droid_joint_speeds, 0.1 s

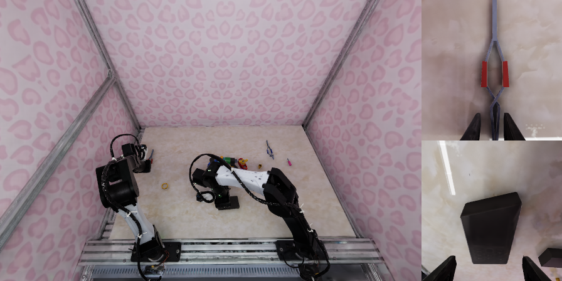R joints 61 126 102 -79 9 -32, 202 6 58, 2 -27 -96, 100 6 0, 68. L joints 23 109 63 -17 11 21, 411 438 23, 48 -1 -88, -2 -100 0, 25. Camera -133 67 872, 66 0 -75, -1 -100 -1

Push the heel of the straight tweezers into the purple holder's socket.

[0.00, 0.00, 0.00, 0.00, 0.00, 0.00, 0.27, 0.00, 0.08, 0.01, 0.09, 0.02, -0.01, 0.72]
